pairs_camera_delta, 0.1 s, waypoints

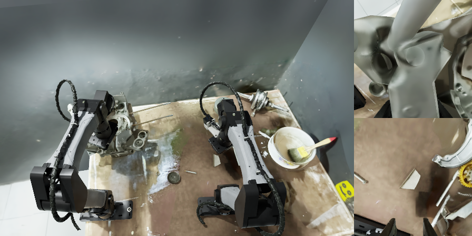R 170 118 860, -2 45 89, 85 -46 26, 31. L -272 96 851, -9 51 86, 32 -80 51, 47. Camera 922, 1 -55 -83

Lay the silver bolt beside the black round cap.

R: position x=+33 y=-22 z=-10 rotation rx=+0.0 ry=+7.4 rz=+16.7 grip=+1 | L: position x=+67 y=-15 z=+21 rotation rx=-0.4 ry=-4.5 rz=-0.2 grip=-45
